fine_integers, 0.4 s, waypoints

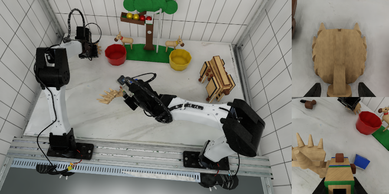R 243 64 172, 60 59 -54, 77 -60 20, 31. L 563 331 40, 55 9 -83, 17 -99 0, 53. Camera -147 -41 847, 48 3 -88, 7 -100 1
24310,6360,17210,-22274,-12461,-13440,3120,56301,33099,3990,-29488,-2530,-9073,5291

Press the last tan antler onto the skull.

24310,6360,17210,-22269,-12476,-13412,0,56307,33163,3947,-29472,-2517,-9096,1007
